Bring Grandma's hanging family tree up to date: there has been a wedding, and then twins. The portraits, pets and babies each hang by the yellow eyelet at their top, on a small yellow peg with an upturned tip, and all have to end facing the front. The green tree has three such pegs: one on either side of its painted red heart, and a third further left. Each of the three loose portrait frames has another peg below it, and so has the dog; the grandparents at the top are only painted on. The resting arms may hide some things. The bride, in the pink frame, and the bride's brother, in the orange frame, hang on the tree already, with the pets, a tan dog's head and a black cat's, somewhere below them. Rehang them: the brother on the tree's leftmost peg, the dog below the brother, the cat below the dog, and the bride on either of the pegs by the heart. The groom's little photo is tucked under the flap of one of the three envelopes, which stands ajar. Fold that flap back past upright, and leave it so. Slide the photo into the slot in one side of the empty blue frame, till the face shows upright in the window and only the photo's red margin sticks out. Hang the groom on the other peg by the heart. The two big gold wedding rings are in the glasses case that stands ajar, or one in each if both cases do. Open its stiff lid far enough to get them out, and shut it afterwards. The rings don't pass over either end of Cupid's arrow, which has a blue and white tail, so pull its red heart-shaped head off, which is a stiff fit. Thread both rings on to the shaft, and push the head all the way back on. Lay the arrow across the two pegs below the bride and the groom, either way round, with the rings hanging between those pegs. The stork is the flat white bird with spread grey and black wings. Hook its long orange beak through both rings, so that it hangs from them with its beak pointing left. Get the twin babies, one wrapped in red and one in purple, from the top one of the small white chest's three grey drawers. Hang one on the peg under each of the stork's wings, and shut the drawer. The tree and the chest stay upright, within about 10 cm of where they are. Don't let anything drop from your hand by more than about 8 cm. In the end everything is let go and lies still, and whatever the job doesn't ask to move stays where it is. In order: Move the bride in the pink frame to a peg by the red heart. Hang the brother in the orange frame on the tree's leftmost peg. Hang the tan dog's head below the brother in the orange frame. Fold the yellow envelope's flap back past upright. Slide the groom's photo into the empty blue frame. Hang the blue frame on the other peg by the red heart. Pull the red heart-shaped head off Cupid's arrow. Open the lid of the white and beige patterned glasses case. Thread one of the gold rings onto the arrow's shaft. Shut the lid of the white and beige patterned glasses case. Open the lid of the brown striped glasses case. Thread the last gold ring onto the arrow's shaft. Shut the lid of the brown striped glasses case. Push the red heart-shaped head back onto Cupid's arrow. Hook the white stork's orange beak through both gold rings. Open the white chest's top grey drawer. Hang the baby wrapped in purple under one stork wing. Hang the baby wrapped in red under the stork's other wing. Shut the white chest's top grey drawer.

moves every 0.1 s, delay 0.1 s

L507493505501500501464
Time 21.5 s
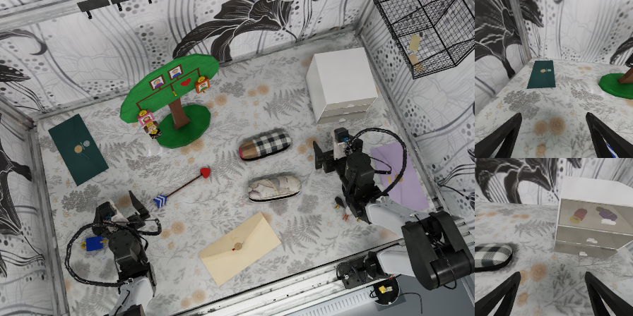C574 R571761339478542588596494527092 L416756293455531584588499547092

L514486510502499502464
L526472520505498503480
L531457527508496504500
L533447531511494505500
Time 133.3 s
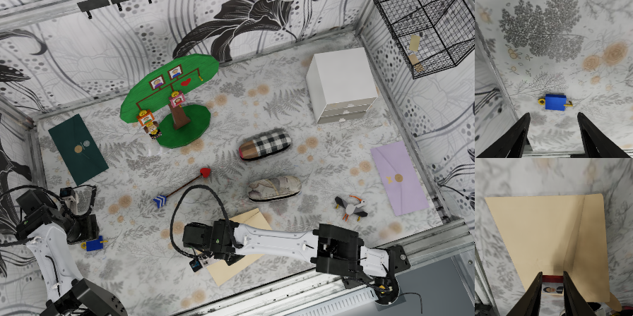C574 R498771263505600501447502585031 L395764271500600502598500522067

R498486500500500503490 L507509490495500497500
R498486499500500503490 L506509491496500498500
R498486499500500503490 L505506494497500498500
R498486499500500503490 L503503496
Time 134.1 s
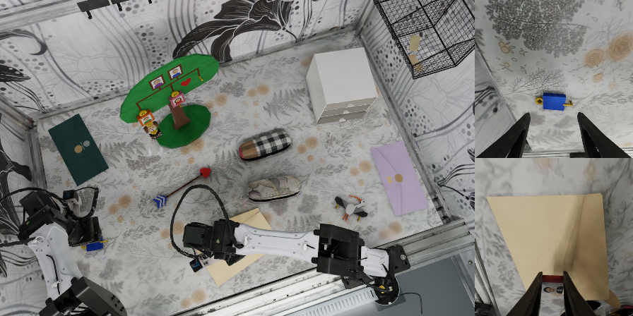C574 R499770263505600501447502585031 L396766269501600499598499522067

R497489500
R497489500
R498489499
R498489499
R498491499
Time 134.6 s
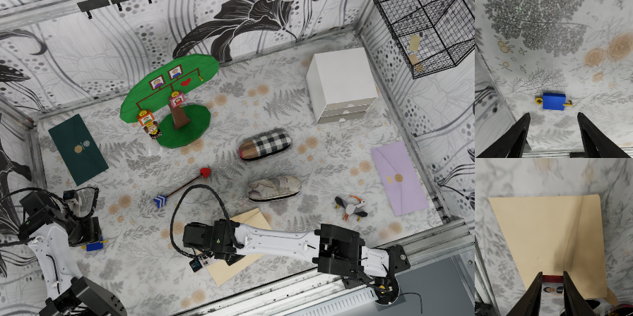C574 R498770263504600501447502585031 L396766269502600499598499522067

R498493499
R498494500
R499494499
R499494499
R499494499
R499494499
R499494499
R499494499
R499494499
R499494499
R499495499
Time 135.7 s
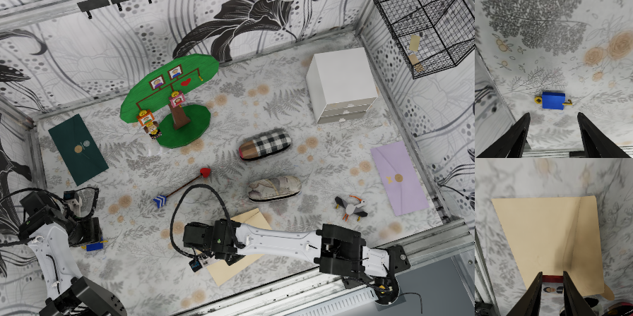C574 R498768263503600501447501585031 L397766268502600498598498522067

R499496499
R499498499
hold
hold
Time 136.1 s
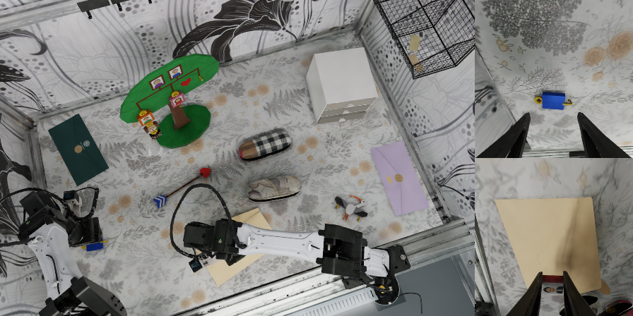C574 R498767263502600501447500585031 L397766268502600498598498522067

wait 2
L500509500500503500500
L500517501500505500500
L500517501500505500500
L502520499500505500500
L502519499500505500500
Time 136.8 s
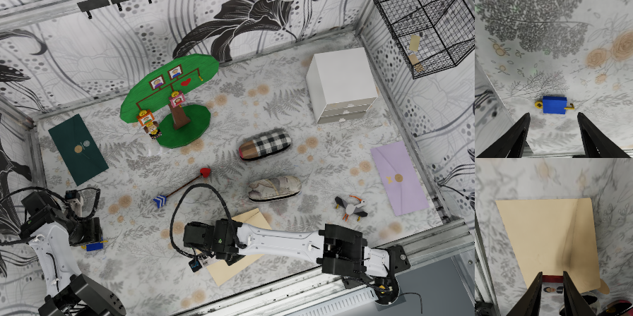C574 R498767263502600501447500585031 L396768269502600499598498519067

L502519499500505500500
L502517500500504500500
L502515500500503500500
L502514499
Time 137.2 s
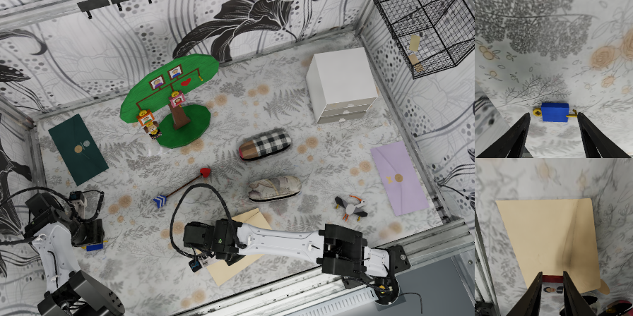C574 R498767263502600501447501585031 L396773269502600499599498515067

L502514499
L503515498
L503513498
L504510498
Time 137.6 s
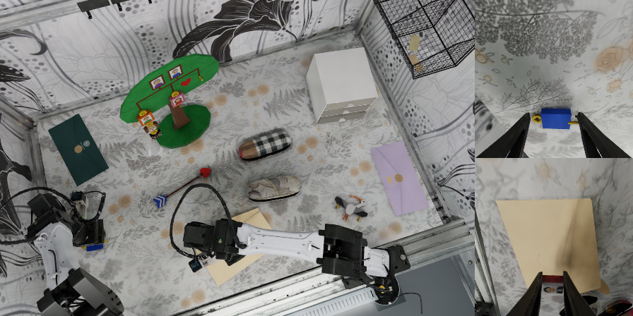C574 R498767263502600501447501585031 L396775269501600499599499514067

L503507499
L504506498
L504506497
L504506497
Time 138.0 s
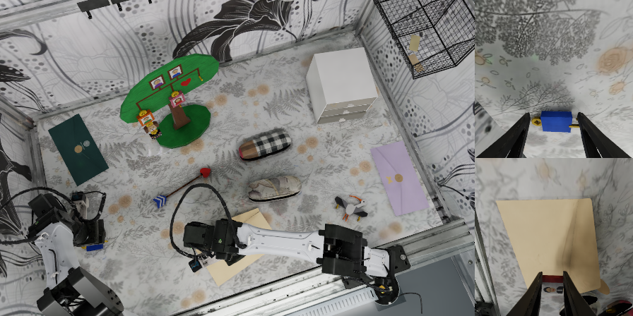C574 R498767263502600501447501585031 L396776269501600499599499514067

L504506497
L505506497
L505506497
L505506497
L504506497
L504506497
L503505497
L503504498
L503504498
L503504498
L503503498
L503503498
L502503498
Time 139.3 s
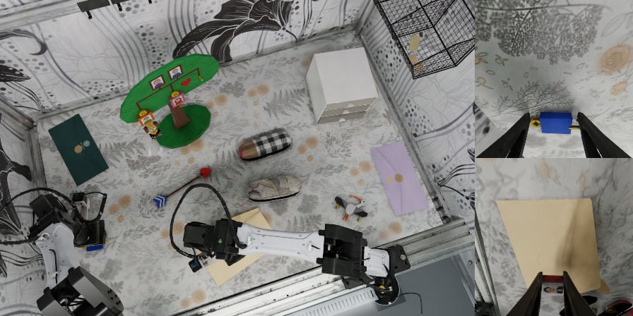C574 R498767263502600501447501585031 L396777269501600499599499514067

L502502499
L502502499
L502502499
L502502498
L502502498
L501502499
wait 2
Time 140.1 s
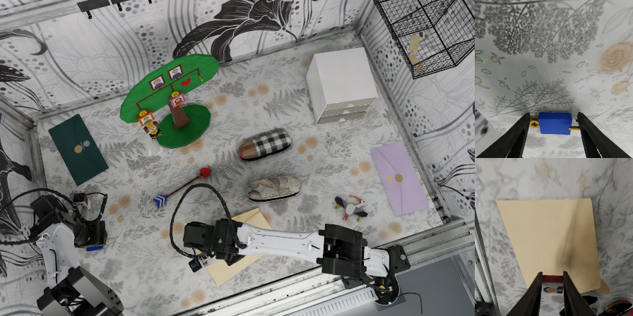C574 R498767263502600501447501585031 L396778269502600499599498514067

R501499502498503502490 L501503500
R503498504497506504490 L501506500
R506495508495512507490 L501506500500501500460
R509491512493517510490 L501505499500500500460
R508487514492520514490 L501493500500500500460
R504487513492520515490 L501486499500500500460
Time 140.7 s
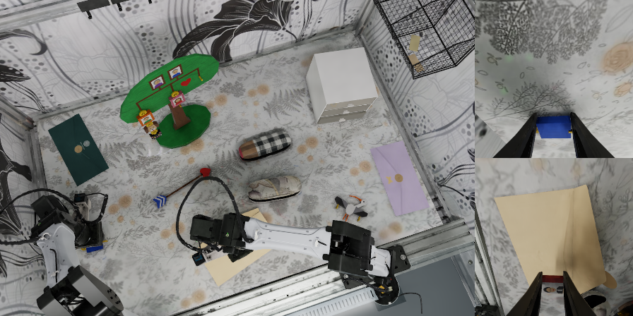C574 R501766265498600496455503589031 L396779269502600499599498514046

R501491508493516513490 L500484499500500500460
R497494505494513510490 L500479500500500500460
R497497504495510508490 L498476503
R499498504496509507490 L498475503
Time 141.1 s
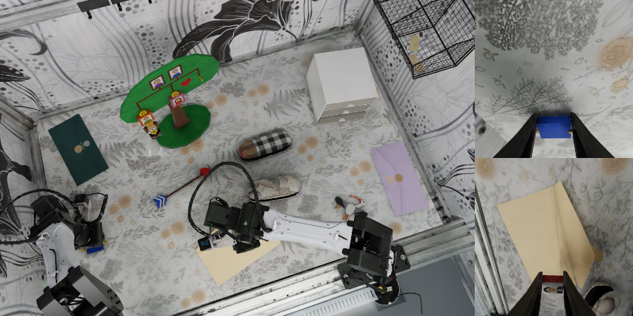C574 R503763268487599491469505595031 L397777268503600497599497514046

R500497504497508506490 L499476502
R500496504497508506490 L500476501
R499495504497507506490 L499475502
R501496505497507506490 L498473503503500503490
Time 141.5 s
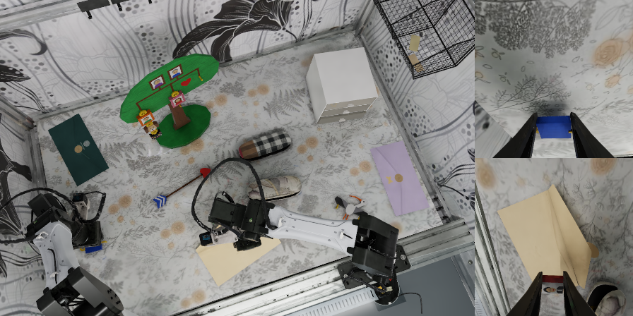C574 R504763269483598490475506597031 L397775268504600496599496514046

R501497504497506505490 L498475503503500503490
R500498503498505504490 L498478502503500503490
R499499502499503504490 L498481502503500502490
R499500501499502503490 L498483503503500502490
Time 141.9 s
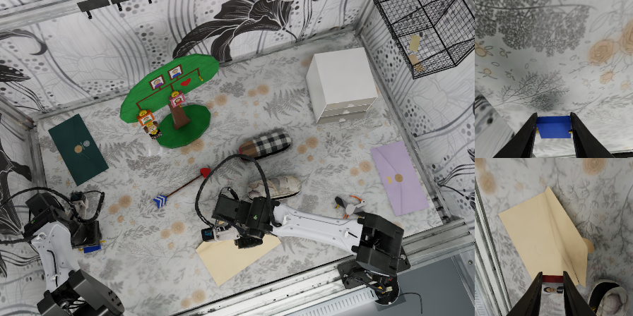C574 R504762269480597488479508598031 L397772268504600496599497514046

R500499501500502503490 L498483504503500502490
R499498502500502503490 L498483504503500503490
R499499502500502502490 L498484504503500503490
R500499502 L498484504503500503490
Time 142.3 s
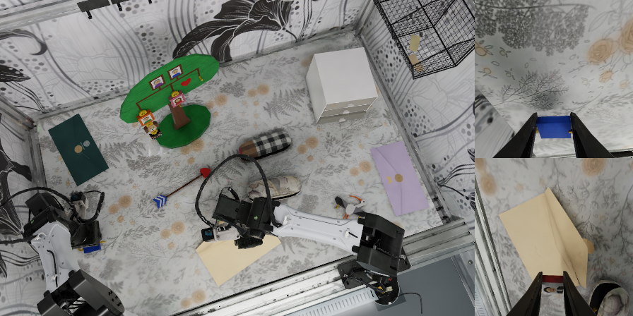C574 R504762269479597488480508598031 L397772268504600496599497514046

L497484503503500503490
L497484503503500502490
L497484503503500502490
L498484504503500502490
L498485504503500503490
L498485504503500503490
L498485504503500502490
L497485503503500502490
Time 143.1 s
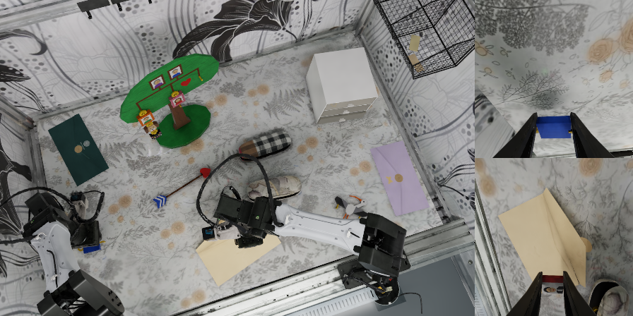C574 R504762270478597488481507598031 L397772268504600496599497514046

L497485503503500502490
L498485504503500503490
L498485504503500503490
L498485504503500502490
L497485504503500502490
L498485504503500502490
L498485504503500502490
L498486504503500502490
L498486504503500502490
L498485504503500502490
R503497504497506504490 L508481504508505503490
R506494508493512508490 L517477504512510503490
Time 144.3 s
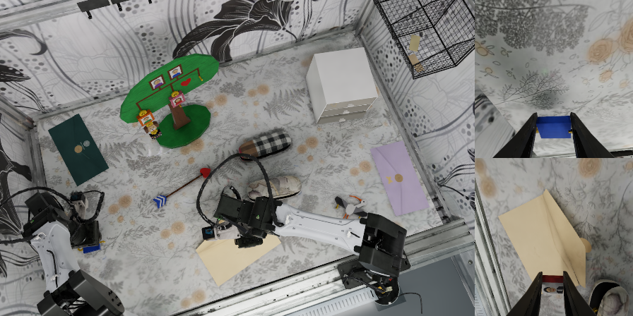C574 R504762270477597488482508598031 L397772268504600496599497513046

R508489512490517512490 L526473504518515504490
R504485514489519515490 L531471508521518503490
R500484513488519516490 L531473511523520503490
R499485511487518516490 L530476512524521503490
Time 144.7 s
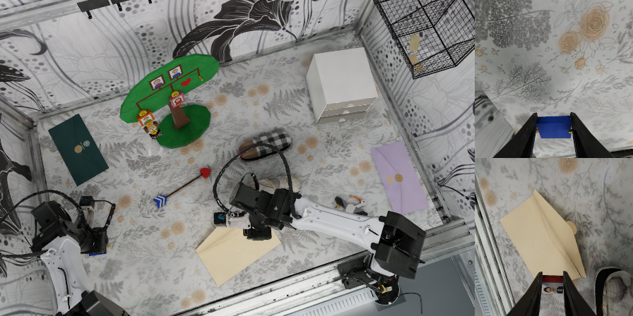C574 R509760273468594485496514599031 L403767266502600505600498503046

R499486511486518516490 L531477513524522503490
R499486511486518516490 L532476513524523503490
R497484511485517517490 L533474514524524504490
R496483511485516517490 L535473514524524504490
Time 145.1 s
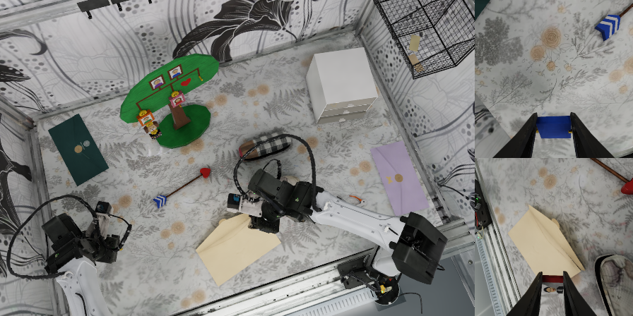C574 R513757278451585482515529595031 L414762265503597525598501481046

R495483511484515517490 L536473513524524503490
R496482511484515518490 L537473513524524503490
R496482511483514518490 L537474512524524503490
R496480511483513518490 L538474511524524503490
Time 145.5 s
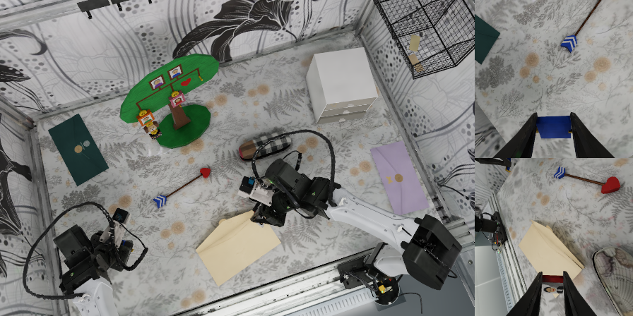C574 R515754281436574480527546585031 L425757266508591541592510461046

R494478511483512519490 L537473511525524503490
R494478511483511519490 L536473511525524503490
R494477511482510520490 L535474510525524503490
R493475512482509520490 L534474510524524503490
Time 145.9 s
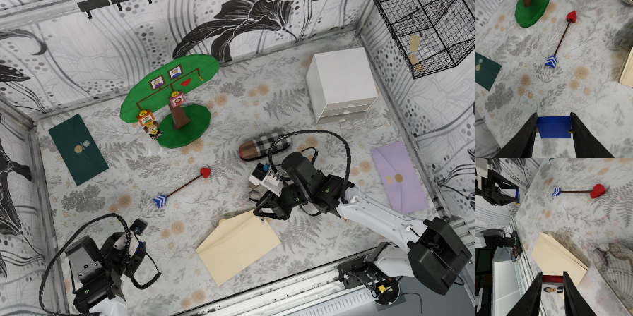C574 R516751284424562480531562572031 L434752267514583554583519448046

R492471513482507521490 L535474509525524504490
R491468513482506521490 L536473509525525504490
R490466513481504521490 L538472508525525504490
R489465512481503521490 L538470507525525504490
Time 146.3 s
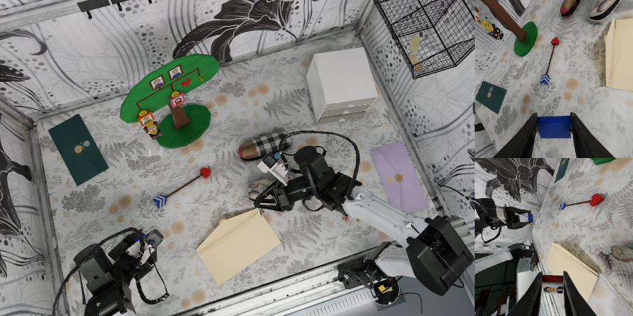C574 R515745289411541479526582551031 L444748267526572565568535435046

R485462512481501520490 L539470506526524503490
R481460513481499518490 L539470505526524503490
R477457514483498515490 L535472505524522503490
R474453515487497513490 L530474505522520503490
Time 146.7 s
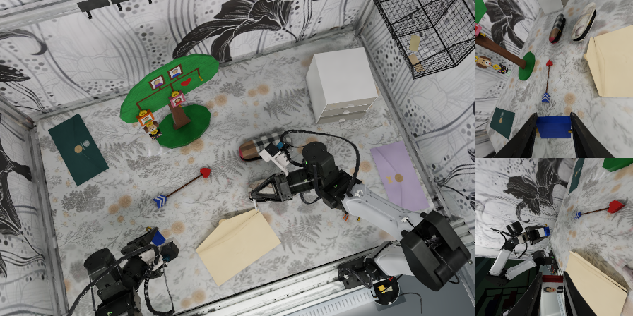C574 R512736292405521476513594532031 L455743268538560571552550430046

R471447516490497513490 L527475504521518502490
R477459511495498510490 L520479503516513501490
R478464510496498507490 L521479502517514501490
R476465508496498505490 L522478502519515502490
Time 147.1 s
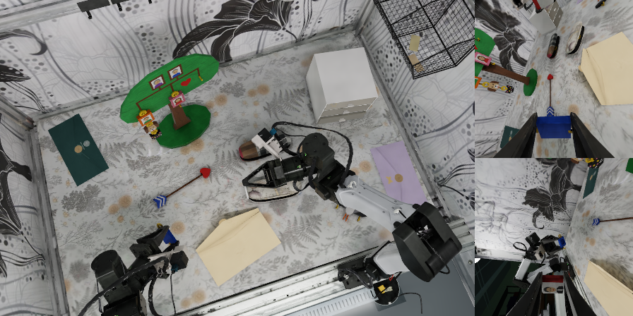C574 R506723297404509474503598521031 L461739269546551572541560431046

R474466509497498505490 L523479501519516502490
R478470502498498504490 L527476501521518502490
R482477495 L531472501524520503490
R488487487 L536470500526522503490
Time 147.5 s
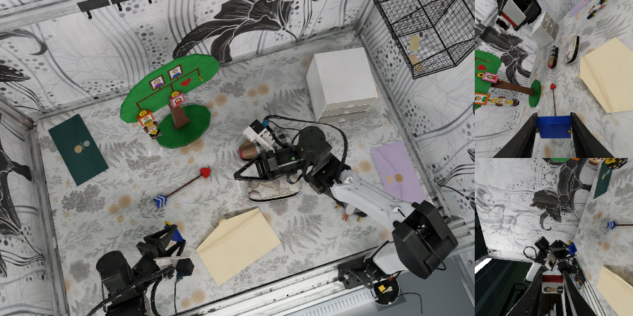C574 R501713298404504471499598517031 L467737269555543572531569435046

R493493483 L538469499527522503490
R496495488 L537467499528522503490
R497496494501502501490 L536467498528521503490
R496497500502503501490 L536466498529521503490
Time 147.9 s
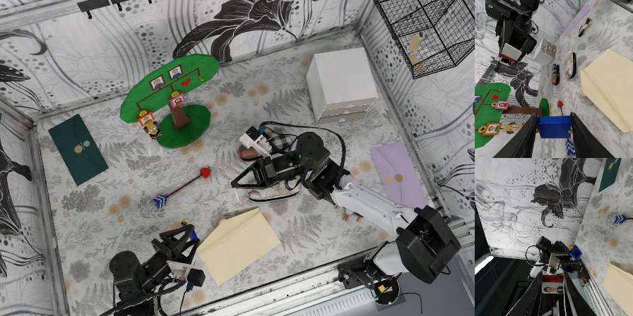C574 R500711293405504469499599516031 L477732269568531567516582445046

R495499501501503501490 L536467498529520503490
R495499501502502501490 L535469498529520502490
R495498500 L534469497529520502490
R495498500502502502490 L532469496530520502490
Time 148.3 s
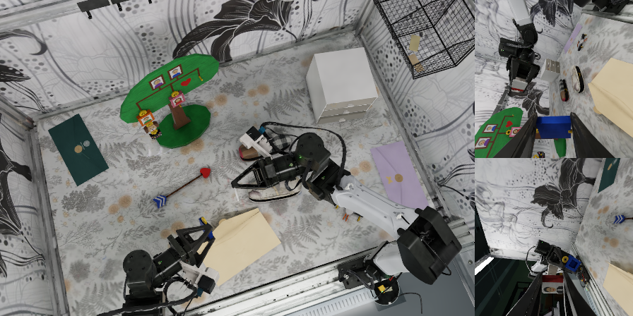C574 R500712293405504469499599515031 L488727268579520557505592461046

R495498500502502502490 L530468495531520501490
R495497500502502502490 L530468494532519501490
R495496500503502502490 L528469492531518501490
R495496500503501502490 L522472492526514500490
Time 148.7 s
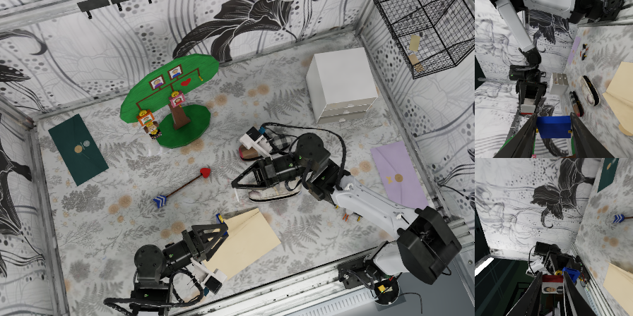C574 R500712293405504470500599514031 L497724269588511545498598480046

R495496500503501502490 L518471492524512500490
R495496500503501502490 L516472493521511499490
R495496500503501502490 L515474493519510499490
R495496500503501502490 L513474495518509499490
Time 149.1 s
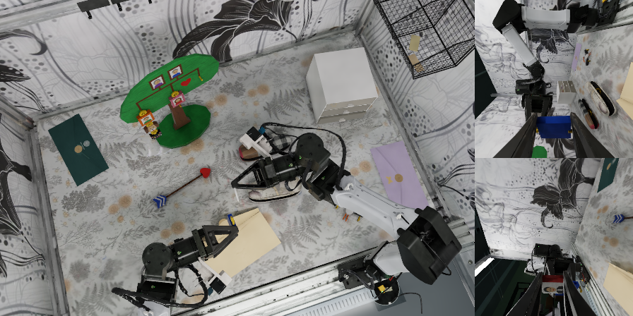C574 R500712293405504470500599514031 L503722268593506537496600494046

R496496501503501502490 L512473495517507499490
R497496502503502502490 L511474495516507499490
R498496502503501502490 L511475495515507499490
R498496502503501502490 L511477496514507499490
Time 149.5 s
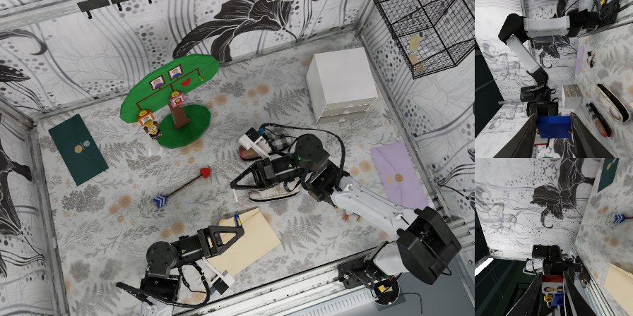C574 R500712292405504470500599514031 L506720268595503531495600503046

R498496501503501502490 L508479496512505499490
R498496501503501502490 L505481496511504499490
R498496501503500502490 L503482496509503498490
R499496501503500502490 L503482497508503498490
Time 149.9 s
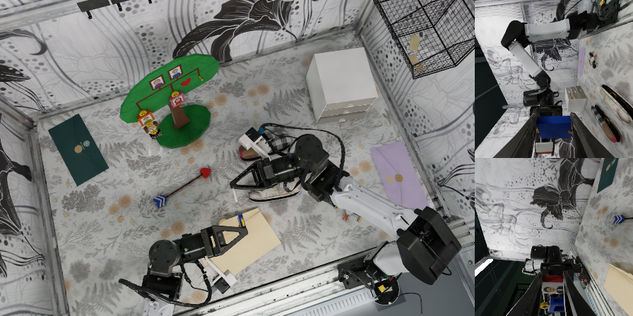C574 R499712292404504471500599514031 L508718267596502528495600508046

R499496501503500502490 L502483497507502498490
R499496501503500502490 L502484496506502499490
R499496501503500502490 L502484496506502499490
R499496501503500502490 L502484496506502499490
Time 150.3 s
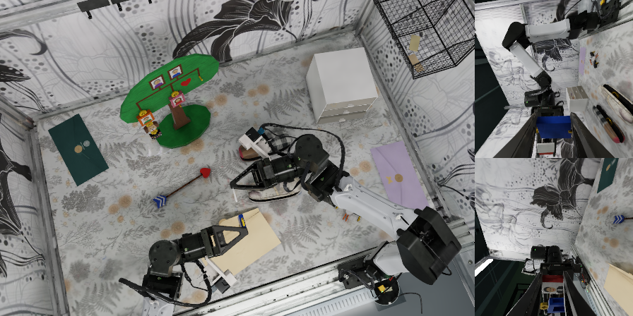C574 R499712292404504471500599515031 L508718268596502528496599510046

R499496501502500502490 L502484496506502499490
R499496501 L502484496506502499490
R499497501 L502484496506502498490
R499498501 L502484496505502498490
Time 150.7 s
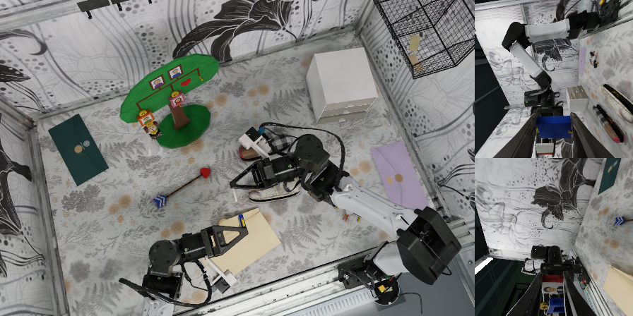C574 R499711292404503471499599516031 L508718268596502528495599510046

L502484496505502498490
L502484496505502499490
L502484496505502499490
L502484497505502499490
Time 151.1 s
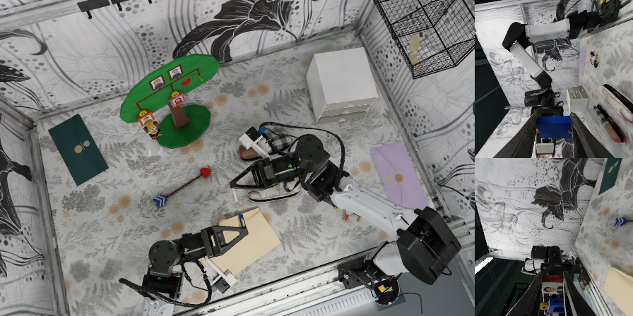C574 R499711293404503471498599517031 L508718268596501528495599510046

L502484496505502498490
L502484496505502498490
L502484496505502498490
R500502500 L502484496505502498490
R500502501 L502484496505502498490
L502485496505502498490
L502485496505502499490
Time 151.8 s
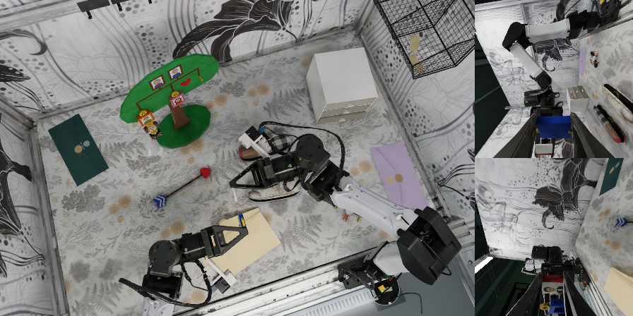C574 R499711293404503471498598517031 L508718268596501528495599511046

L502485496505502499490
L502485496505502499490
L502485496505502498490
L502485496505502498490
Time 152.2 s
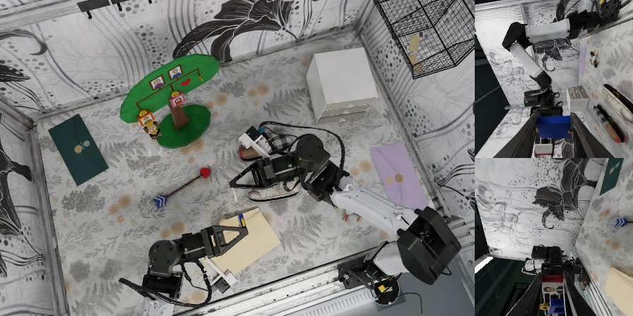C574 R499711293404503471498598517031 L508718268596501528495599511046

L503480495505502498490
L504475494505502499490
L504475494504502499490
L503477495505502499490
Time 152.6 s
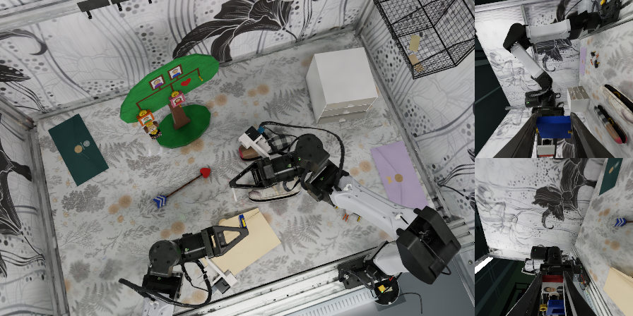C574 R499711293404503471498599517031 L508716267596501528496599511046

L501487497504501499490
L501494498503501499490
L500496499503501499490
L500497499503501499490
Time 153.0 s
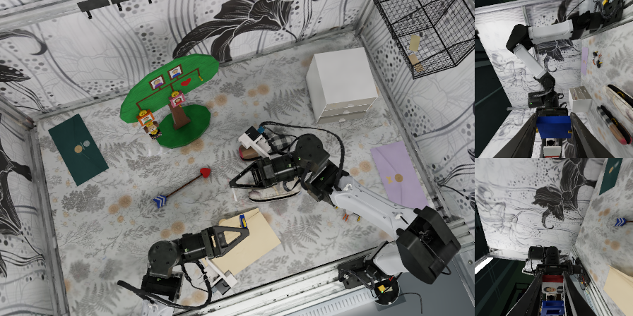C574 R499711293404503471498599517031 L508715267596501527496599512046

L500496498504501499490
L500494496504501498490
L500493496504501498490
L500493496504501499490
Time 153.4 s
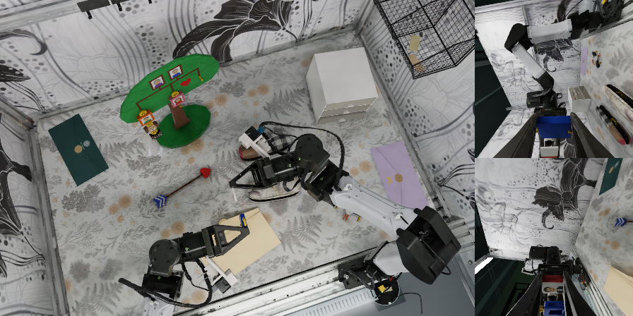C574 R499711293404503471498599517031 L508716268596501527496599512046

L500492496503501499490
L500492496503501499490
L500492496503501499490
L501492496503502499490
L501493496503502499490
L501492496503501499490
L501492496503501499490
L500492496503501499490
L500492496503501499490
L500492496503501499490
L500492496503501499490
L500492496503501499490
L500492496503501499490
L500492496503501499490
L500492496503501499490
L501492496503501499490
L501493496503501499490
